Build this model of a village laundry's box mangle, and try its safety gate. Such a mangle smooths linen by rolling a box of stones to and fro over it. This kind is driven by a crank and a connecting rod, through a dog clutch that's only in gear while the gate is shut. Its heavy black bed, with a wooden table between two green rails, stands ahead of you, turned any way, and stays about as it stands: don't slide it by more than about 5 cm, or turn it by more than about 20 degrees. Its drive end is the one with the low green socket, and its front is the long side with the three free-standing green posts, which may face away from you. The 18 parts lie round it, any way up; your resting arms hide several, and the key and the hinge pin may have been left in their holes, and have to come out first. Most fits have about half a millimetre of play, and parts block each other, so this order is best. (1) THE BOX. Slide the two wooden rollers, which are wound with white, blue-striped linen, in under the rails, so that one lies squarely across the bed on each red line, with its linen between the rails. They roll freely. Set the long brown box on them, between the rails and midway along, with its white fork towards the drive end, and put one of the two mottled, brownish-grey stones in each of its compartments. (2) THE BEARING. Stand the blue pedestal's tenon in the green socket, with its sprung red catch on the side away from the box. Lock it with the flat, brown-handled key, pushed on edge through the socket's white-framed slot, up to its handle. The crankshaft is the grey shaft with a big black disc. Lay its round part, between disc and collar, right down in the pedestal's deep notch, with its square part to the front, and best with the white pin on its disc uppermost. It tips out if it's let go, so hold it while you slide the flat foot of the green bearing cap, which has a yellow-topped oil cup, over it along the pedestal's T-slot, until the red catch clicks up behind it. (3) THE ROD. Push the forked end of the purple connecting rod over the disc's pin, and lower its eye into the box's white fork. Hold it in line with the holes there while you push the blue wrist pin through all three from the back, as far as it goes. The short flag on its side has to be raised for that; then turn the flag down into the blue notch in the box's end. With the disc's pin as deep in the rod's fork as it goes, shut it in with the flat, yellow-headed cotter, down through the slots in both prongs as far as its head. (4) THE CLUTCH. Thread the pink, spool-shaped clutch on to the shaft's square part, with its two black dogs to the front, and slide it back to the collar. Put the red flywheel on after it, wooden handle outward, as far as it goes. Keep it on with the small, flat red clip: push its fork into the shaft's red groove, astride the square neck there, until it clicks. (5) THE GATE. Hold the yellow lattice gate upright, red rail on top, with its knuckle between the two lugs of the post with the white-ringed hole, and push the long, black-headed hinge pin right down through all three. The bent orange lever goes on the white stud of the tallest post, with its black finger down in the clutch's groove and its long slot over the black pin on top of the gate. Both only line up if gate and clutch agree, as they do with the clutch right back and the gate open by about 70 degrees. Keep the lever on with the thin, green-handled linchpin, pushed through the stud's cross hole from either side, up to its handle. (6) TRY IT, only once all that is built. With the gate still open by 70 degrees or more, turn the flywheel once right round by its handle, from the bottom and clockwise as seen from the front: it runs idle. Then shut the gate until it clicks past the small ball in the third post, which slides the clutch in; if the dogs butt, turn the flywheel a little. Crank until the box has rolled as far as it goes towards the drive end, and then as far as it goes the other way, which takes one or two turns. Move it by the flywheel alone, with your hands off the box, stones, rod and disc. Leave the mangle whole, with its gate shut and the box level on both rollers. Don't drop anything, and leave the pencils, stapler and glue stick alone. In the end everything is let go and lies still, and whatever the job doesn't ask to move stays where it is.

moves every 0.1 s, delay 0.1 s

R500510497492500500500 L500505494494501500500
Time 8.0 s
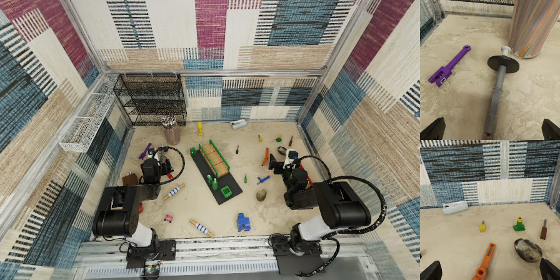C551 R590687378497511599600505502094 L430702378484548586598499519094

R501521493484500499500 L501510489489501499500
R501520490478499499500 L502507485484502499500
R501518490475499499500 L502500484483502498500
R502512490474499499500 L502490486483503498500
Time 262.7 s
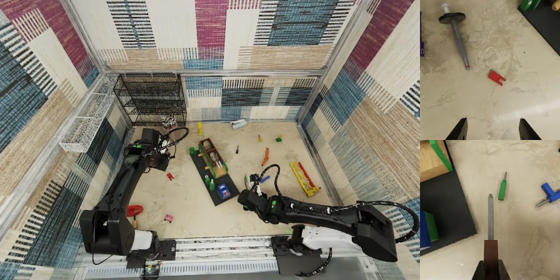C551 R545703330489577563599506510013 L444677359503592538596507474050

R501505467506491497490
R497506469507490498490
R497506474507491498490
R490507480507491500490
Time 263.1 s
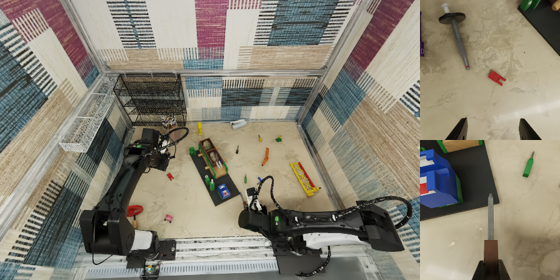C551 R540705315475575562595507529013 L444677359503592538596507474050

R483507485507490502490
R483508488507491502490
R481510497507493500490
R482510506507495499490
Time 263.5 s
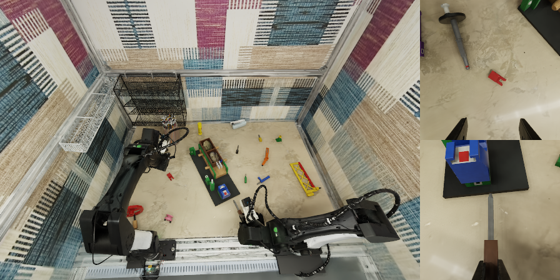C551 R534708309465572560591511540013 L444677359503592538596507474050

R483511510507496498490
R486509510506496498490
R490506509505497498490
R496507509504498497490
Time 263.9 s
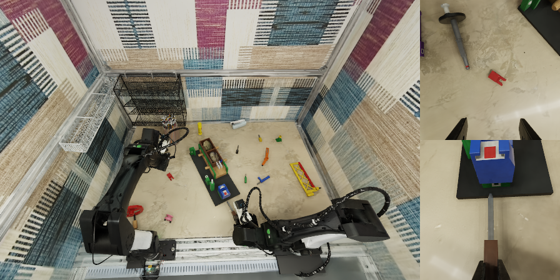C551 R528711311462570561589510544013 L444677359503592538596507474050

R502508509504499495490
R506511509503500493490
R508512509502501492490
R509513509502501492490
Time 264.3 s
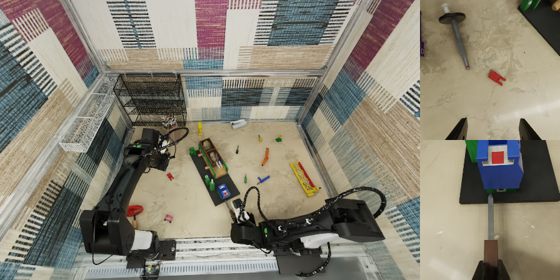C551 R527713312463569562589508544013 L444677359503592538596507474050

R508512508502501492490
R507509506502500494490
R507507505502500494490
R507504504502500495490
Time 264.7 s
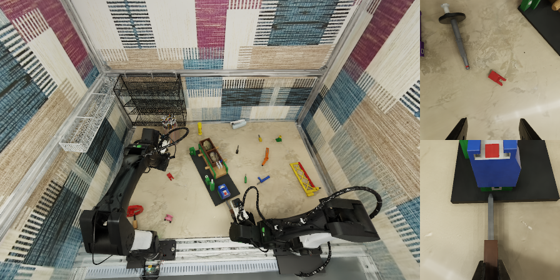C551 R527714313465570562590506544013 L444677359503592538596507474050

R507505504501500495490
R508505504501500495490
R508505504501500495490
R507505503501500495490
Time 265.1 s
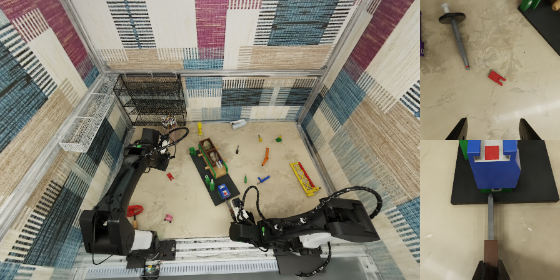C551 R527715314465570562590505544013 L444677359503592538596507474050

R506504501501500496490
R505503501501500497490
R504502501
R503501501
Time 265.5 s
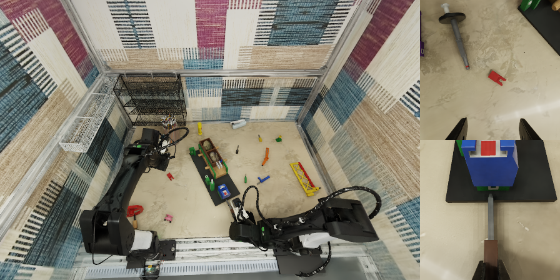C551 R529716314467571562590502544013 L444677359503592538596507474050

R502500501
hold
hold
hold
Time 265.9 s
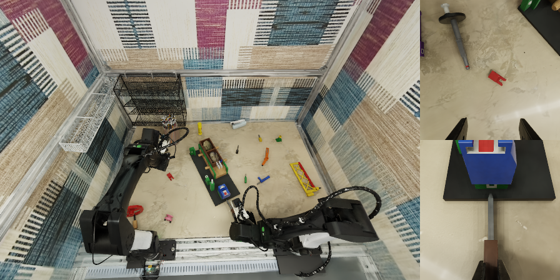C551 R529716314468571562590502545013 L444677359503592538596507474050

hold
R499499502
R497499503
R497499505
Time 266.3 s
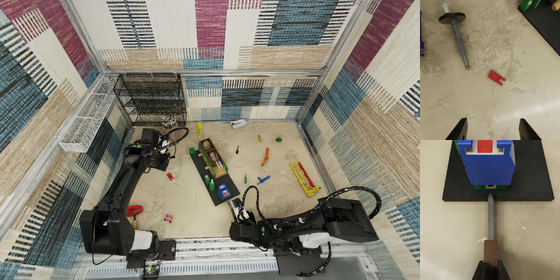C551 R529716314468571563590501544013 L444677359503592538596507474050

R496498505
R495497504
R493497501
R493497500
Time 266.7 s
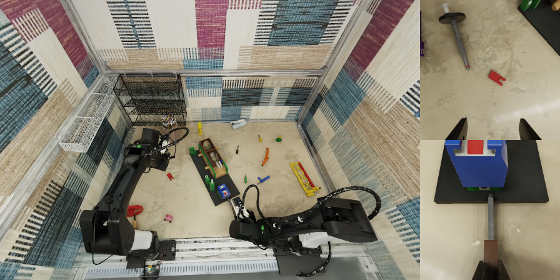C551 R530716316470571564590499543013 L444677359503592538596507474050

R493497499499499503490
R493497499499500503490
R493497499
R494497499
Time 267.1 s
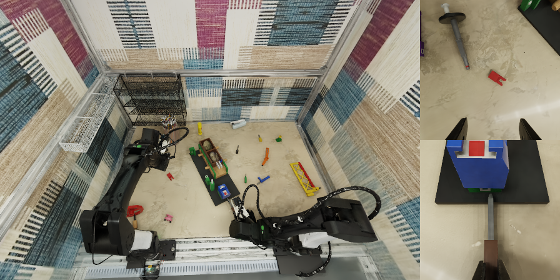C551 R530716316470571564590499544013 L444677359503592538596507474050

R494497499
R495497499
R496498499
hold
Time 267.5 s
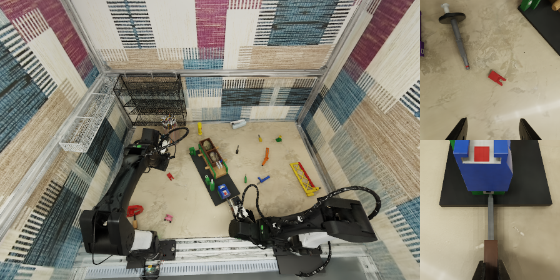C551 R529715316469571564590501544013 L444677359503592538596507474050

hold
hold
hold
hold
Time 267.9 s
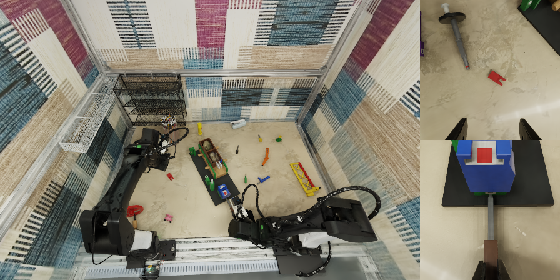C551 R528715316468571563590501544013 L444677359503592538596507474050

R499501502500499500490
R497501504
R496500506
R497500506
R497499504
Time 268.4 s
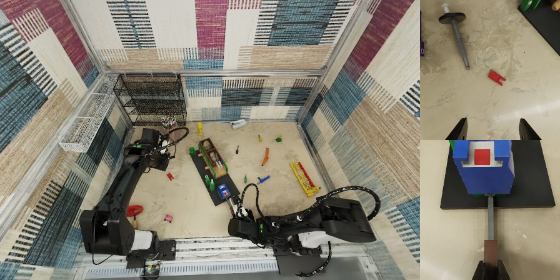C551 R528716317468571563590502543013 L444677359503592538596507474050

R498499502
hold
hold
hold
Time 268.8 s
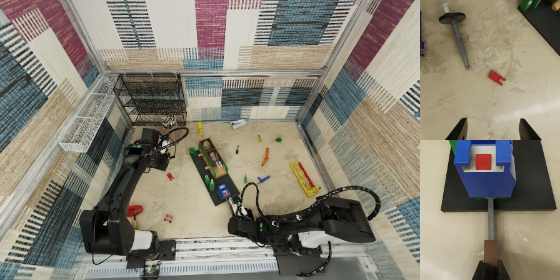C551 R527715317468571563590502544013 L444677359503592538596507474050

hold
hold
hold
hold
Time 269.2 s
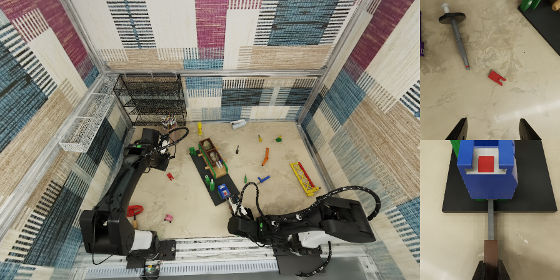C551 R527715318468571563590502544013 L444677359503592538596507474050

R499501502
R497501504499499499490
R497501504
R496501505499500499490
R497501505
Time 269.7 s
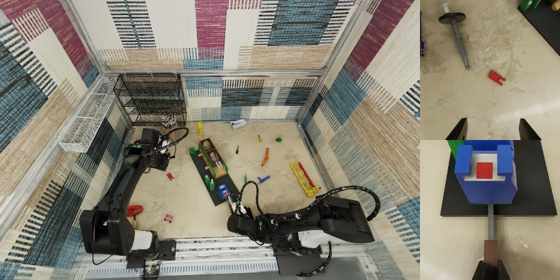C551 R527715319468571563590501544013 L444677359503592538596507474050

R498501505
R499501502
hold
hold
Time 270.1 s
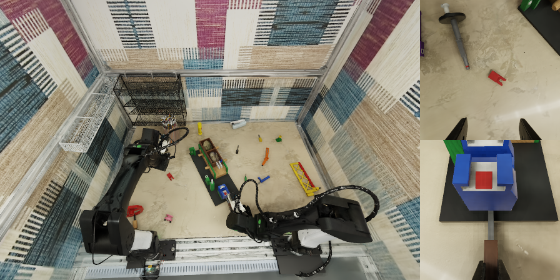C551 R526715321468571563590501544013 L444677359503592538596507474050

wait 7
R498501502
R496501504
R496501504
R497501504
R498501505
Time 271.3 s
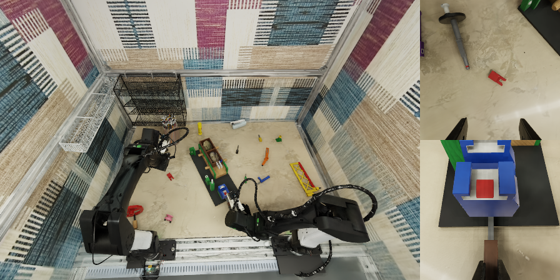C551 R525715322469571563590501543013 L444677359503592538596507474050

R499502504
R499502502
hold
hold
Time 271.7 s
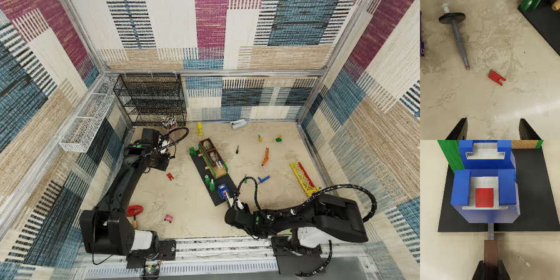C551 R525715323469571563590501544013 L444677359503592538596507474050

R501502499
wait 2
R501502499
R501501499
hold
R501501499
R501501499
hold
R499501501
R497501504
R496500505
R496501507
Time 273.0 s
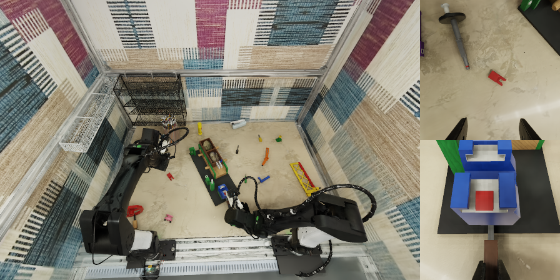C551 R524715324468571563590501544013 L444677359503592538596507474050

R497501507
R497501506
R499501503
hold
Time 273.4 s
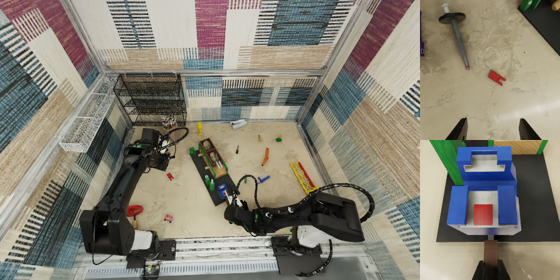C551 R523715326468571563590502544013 L444677359503592538596507474050

hold
hold
R498501503
R496501505498500498490
R496501505
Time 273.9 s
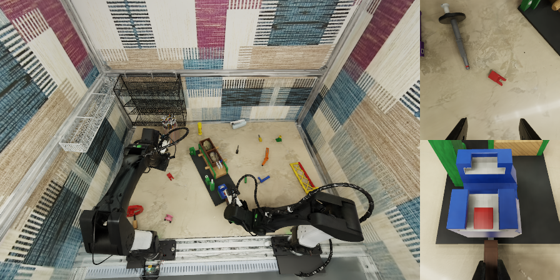C551 R523715327468571563590502544013 L444677359503592538596507474050

R497501505
R498501505
R498501505498500499490
R498501503
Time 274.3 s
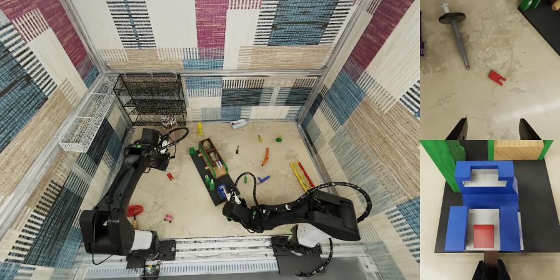C551 R522715329469572562590501544013 L444677359503592538596507474050

R498501503
R499501503
R498501503
R498501503
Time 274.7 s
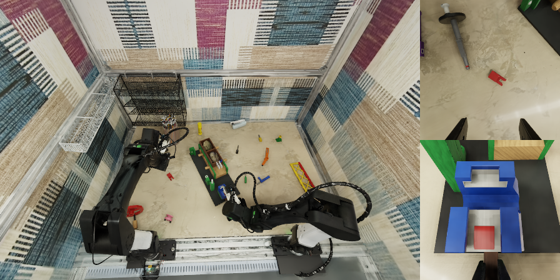C551 R522715329469572562590501544013 L444677359503592538596507474050

R498501503
R499501503
R499501503
R499501503
R499501502
R499501502
R499501502
R499501503
R499501502499501500514
R499501502499501500514
R499501502500501500512
R498496503
R498494503
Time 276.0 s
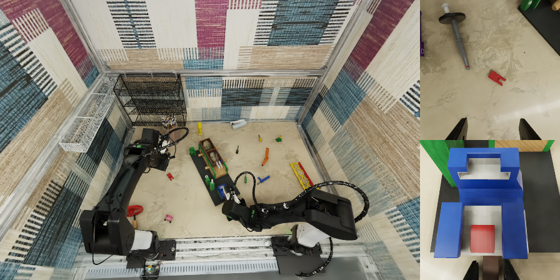C551 R522717328469574559590502544025 L444677359503592538596507474050

R498495503
R505493497502501500500
R509491493502502498500
R512490491501502497500
